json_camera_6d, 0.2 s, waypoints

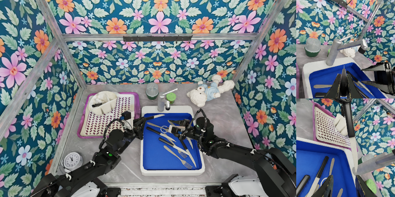R 115 137 823, -81 -23 53, 25 -97 -4, 37. L -22 103 767, 60 -61 52, 74 19 -64, 10. Camera 892, -1 -63 -78
{"right": {"position": [0.115, 0.137, 0.823], "rotation": [-0.527, -0.098, -0.844, 0.246, -0.968, -0.042], "gripper": 0.037}, "left": {"position": [-0.022, 0.103, 0.767], "rotation": [-0.294, -0.768, -0.569, 0.744, 0.190, -0.641], "gripper": 0.010}}

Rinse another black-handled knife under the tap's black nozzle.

{"right": {"position": [0.132, 0.154, 0.832], "rotation": [-0.579, -0.275, -0.768, 0.320, -0.943, 0.096], "gripper": 0.037}, "left": {"position": [-0.049, 0.092, 0.765], "rotation": [-0.247, -0.811, -0.530, 0.803, 0.135, -0.581], "gripper": 0.000}}
